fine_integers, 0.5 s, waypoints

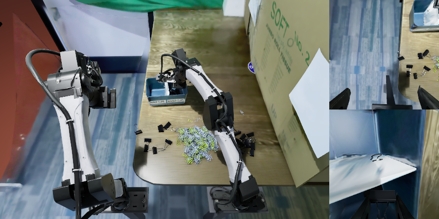R 567 2 77, 42 21 -89, 91 -1 42, 32. L 267 280 321, 48 3 -88, 3 -100 -2, 92. Camera -149 42 866, 57 2 -82, 0 -100 -2
56664,228,7733,20127,20927,6715,3224,26686,28014,32087,-30227,-419,-7680,9180

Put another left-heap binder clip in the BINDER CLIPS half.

56688,181,5410,20374,20979,6341,2806,26687,28012,32088,-30224,-417,-7702,9180
